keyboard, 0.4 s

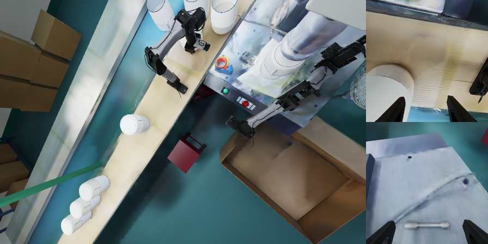R 685 921 392, 65 52 56, 65 0 -76, 89. L -151 800 471, -1 100 -1, -42 -1 -91, 57. Camera 969, -28 96 -2, 96 28 0

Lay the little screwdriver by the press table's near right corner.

R> d4 f19 w4
